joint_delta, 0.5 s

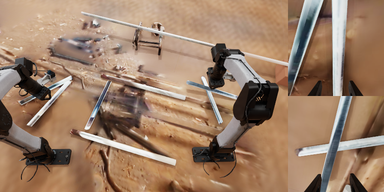R joints -1 103 83 -67 8 90, 345 -428 107, 7 -15 -99, -100 2 -7, 46. L joints 13 95 66 -56 3 43, 301 461 66, 9 -3 -100, -51 -86 -2, 41. Camera -125 -35 864, 47 -3 -88, -2 -100 2

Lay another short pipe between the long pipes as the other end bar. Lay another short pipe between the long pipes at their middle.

R455568554459488567500 L505506490498505500501
